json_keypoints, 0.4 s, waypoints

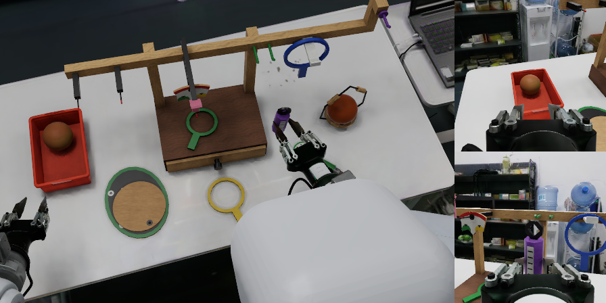R 512 -194 236, 97 20 -13, 21 -98 0, 30. L 499 360 179, 83 -20 -53, -23 -97 0, 41. Camera -31 79 1314, 42 -12 -90, -27 -96 0
{"right": {"points": [395.3, -218.2, 251.3, 506.7, -169.5, 236.3, 516.9, -218.0, 236.1]}, "left": {"points": [399.7, 383.7, 242.7, 491.8, 330.6, 179.3, 505.8, 389.7, 179.3]}}

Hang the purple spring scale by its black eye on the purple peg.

{"right": {"points": [422.5, -374.5, 319.6, 532.4, -331.3, 295.7, 538.1, -350.5, 295.6]}, "left": {"points": [399.8, 383.9, 243.0, 492.0, 331.4, 179.6, 505.8, 389.4, 179.5]}}
